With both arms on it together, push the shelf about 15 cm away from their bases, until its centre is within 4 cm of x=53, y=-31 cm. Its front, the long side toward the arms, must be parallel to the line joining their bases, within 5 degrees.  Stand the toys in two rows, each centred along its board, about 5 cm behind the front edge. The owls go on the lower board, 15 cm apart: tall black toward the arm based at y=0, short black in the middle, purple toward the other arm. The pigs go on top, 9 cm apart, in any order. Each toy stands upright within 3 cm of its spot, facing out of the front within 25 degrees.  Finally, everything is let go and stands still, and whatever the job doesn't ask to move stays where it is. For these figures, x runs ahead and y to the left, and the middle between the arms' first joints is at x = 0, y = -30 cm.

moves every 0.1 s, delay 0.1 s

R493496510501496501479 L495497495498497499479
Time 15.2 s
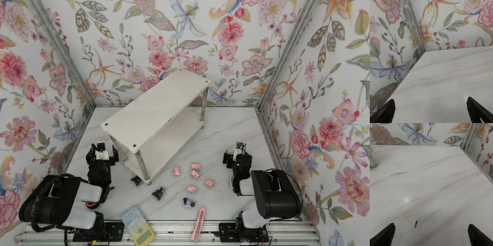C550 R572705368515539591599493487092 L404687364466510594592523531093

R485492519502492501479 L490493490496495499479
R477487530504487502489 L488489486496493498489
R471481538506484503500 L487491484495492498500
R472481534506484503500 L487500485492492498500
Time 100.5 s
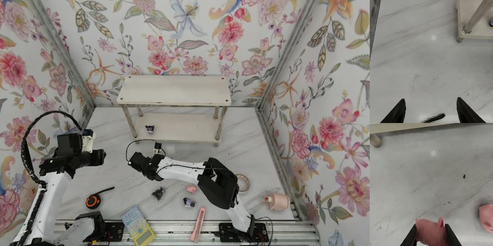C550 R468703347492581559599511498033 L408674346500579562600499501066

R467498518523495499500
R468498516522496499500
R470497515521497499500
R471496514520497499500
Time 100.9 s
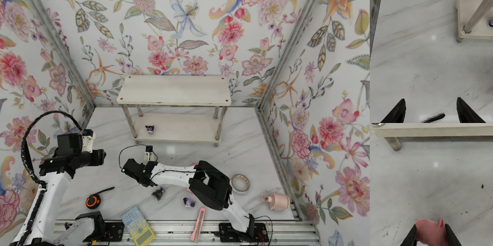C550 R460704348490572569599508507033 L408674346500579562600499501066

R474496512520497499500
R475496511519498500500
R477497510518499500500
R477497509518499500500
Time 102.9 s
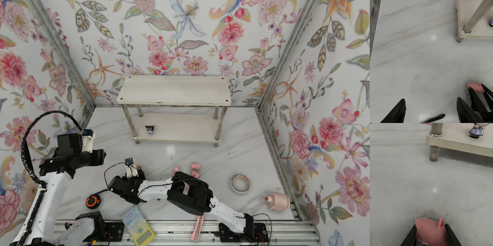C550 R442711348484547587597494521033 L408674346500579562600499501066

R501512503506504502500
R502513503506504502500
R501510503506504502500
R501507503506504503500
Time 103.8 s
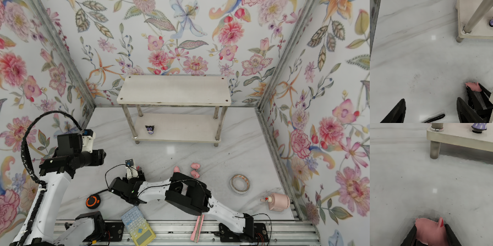C550 R442714348485545588598493520033 L408674346500579562600499501066

R501503503504502502500
R501501502502501502500
R501502502
R501502501
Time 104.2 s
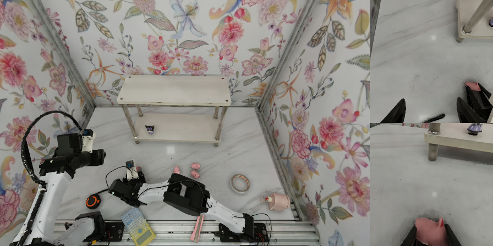C550 R442714348486542590598495518033 L408674346500579562600499501066

R501502501
R501502500
R501502499
R500502499
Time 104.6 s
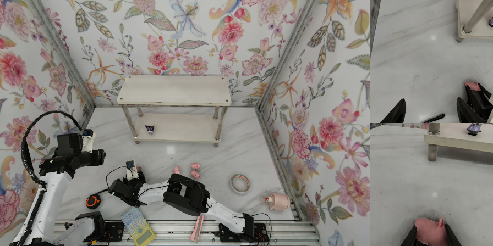C550 R442714348486541590598495518033 L408674346500579562600499501066

hold
R501501500499500499533
R501501499499500499533
R500501499499500499520
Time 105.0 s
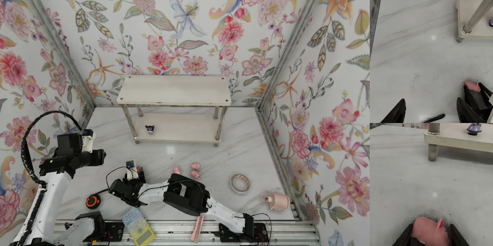C550 R442715348486541590598495518064 L408674346500579562600499501066

hold
hold
hold
hold
R500495493
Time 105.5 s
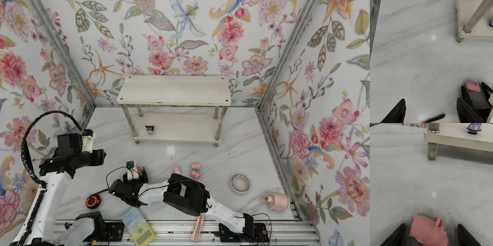C550 R443715348486542590598494518065 L408674346500579562600499501066

R501490487
R506481479 L510507501493502500510
R510471472498499499500 L519514503484504500510
R522465480495497498500 L523517503480505501506
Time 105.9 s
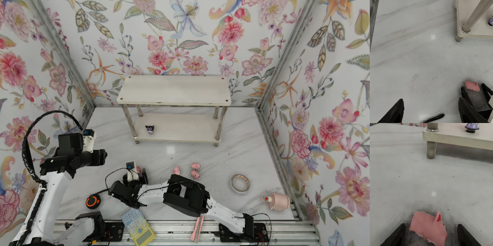C550 R444715344487543589598492518065 L411675347503581558600498497076

R531458494493497499500 L519516502480503502500
R535455505492497500500 L515518497480501503500
R537457513491498501500 L515513494482500504500
R539464513490497500500 L515513495482500504500
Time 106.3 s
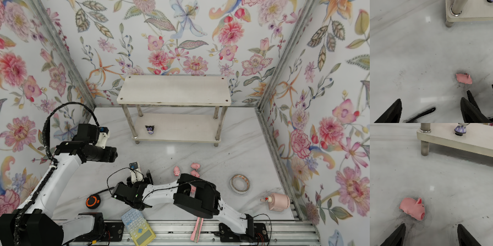C550 R454705343487551585597490521065 L419681350505591541600498491076

R540471510489495499500 L516515493481500504500
R527479504492495499500 L508511492486499504500
R526479503493495500500 L509511491485499504500
R529479502493495500500 L511512491484500505500
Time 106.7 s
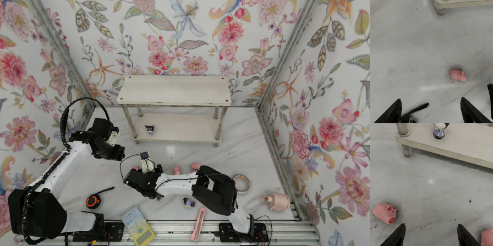C550 R465700346487559580597490523065 L425685350504596527599499489076

R538478502491494500500 L516515493481501505500
R528476505494496502500 L510513491485500504500
R527475504495496503500 L509513489484500505500
R529478501494495502500 L511512488484500505500
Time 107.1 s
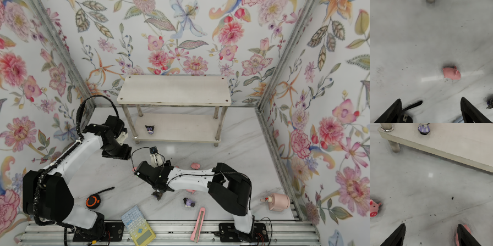C550 R475696348487565575596490526065 L431689350502599514599500486076

R539480501493494500500 L516515490481501506500
R529480502495495501500 L510513488484501505500
R528479502496495502500 L508513487483500506500
R529481500495494501500 L510513488482500506500
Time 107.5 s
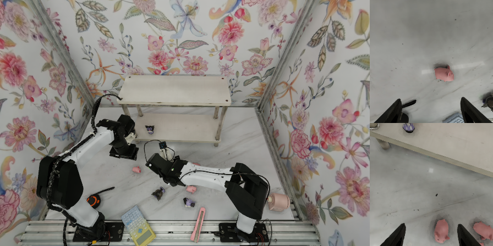C550 R486692349486570570595491529065 L437693351499600502598501483076

R538481500494494500500 L515516490480501506500
R528481501497496501500 L510514487483501506500
R528482499497495502500 L508514486482499505500
R531486497496494501500 L507513488481499505500
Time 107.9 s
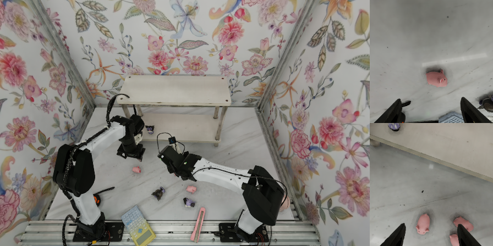C550 R496688350486574566595491531065 L442698352495599490598503480076

R539485497495493501500 L511516493479499506500
R529484500497495502500 L507514488481499505500
R526485497498494503500 L500506482485499504500
R528489494497493502500 L494498479489498503500
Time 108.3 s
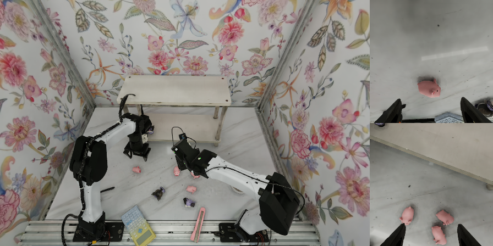C550 R508685351485577561594492533065 L447704355493598480598503479076

R537489493496492502500 L494495481491499503500
R528487496498494503500 L494495483492499503500
R526487493499493503500 L494495484492499503500
R527491491498492503500 L494496486493499503500
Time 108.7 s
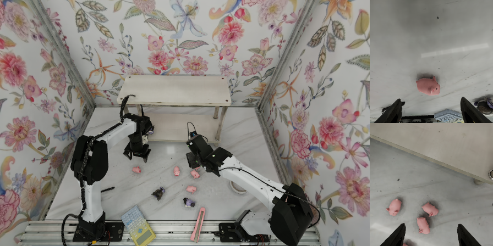C550 R519682350483580558594494535065 L446703353492597476598503480076

R536491489497492502500 L496497489495499502500
R526490493499494503500 L497499493496499501500
R523490490500492503500 L498500496
R526494488499492502500
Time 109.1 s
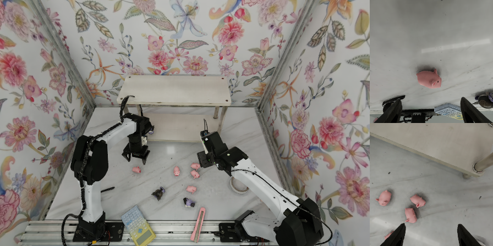C550 R530680349482582555593496537065 L445702351491596472598504480076

R536493487499492502500
R525492490501493502500
R522492488501492503500
R520495487501491503500
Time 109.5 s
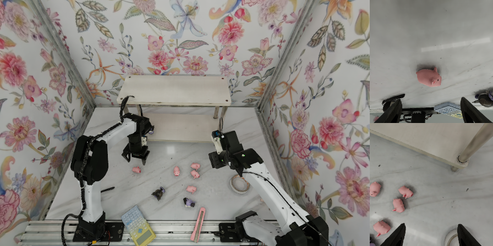C550 R542679346481583553593497538065 L445702350491595472598504480076

R525495487501493503500
R521494488502493502500
R513494489502492502500
R509496490502492502500
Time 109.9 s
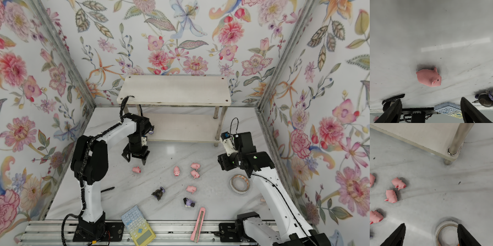C550 R552678343481584551593498538066 L445702350491595472598504480076

R507495491503493503500
R504495493503494503500
R502495494504494503500
R501496495503494503500
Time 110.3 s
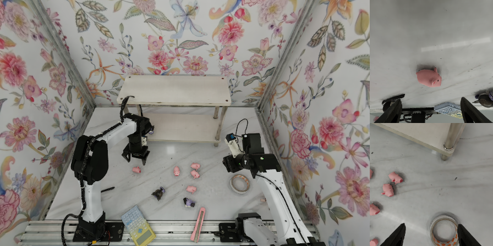C550 R556678341479584550592499539066 L445702350491595471598504480076

R502496495504495503500
R502496495504496502500
R500495496504496502500
R497495497504496502500
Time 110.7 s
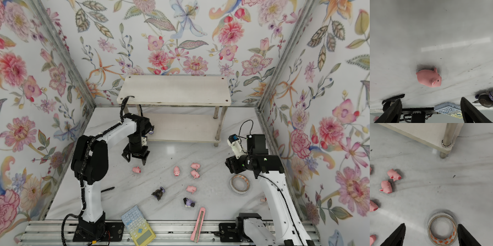C550 R558677340479584550592499540066 L445702350491595471598504480076

R496496499503496503500
R495496500504496503500
R495495500504497503500
R495495500504497502500
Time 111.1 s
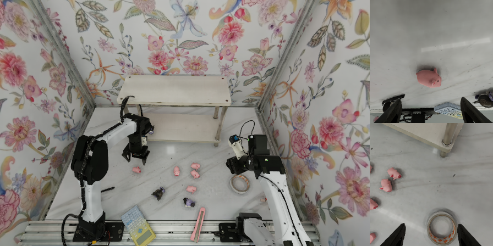C550 R558677340478584550591500541066 L445702350491595472598504480076

R496496501503497502500
R497497502503498501500
R499499502
R500499502
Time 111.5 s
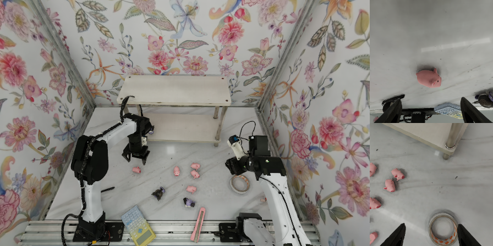C550 R557677339475583550590501543066 L445702351491595472598504480076

R500498503
R500498503
R501499502
hold
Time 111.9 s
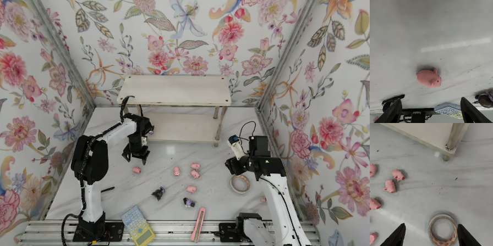C550 R557676340475582552590500544066 L445702351491595472598504480076

hold
hold
L499506498500508500500
L498512496500515500500
L497519493500520499500
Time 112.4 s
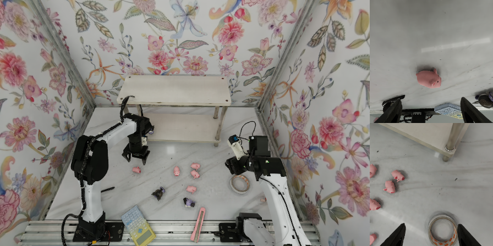C550 R557676340475582552590500544066 L445703350491596472597503477076

L494522492500522500500
L495521494501518500500
L496519497503512500500
L497517499504507500500
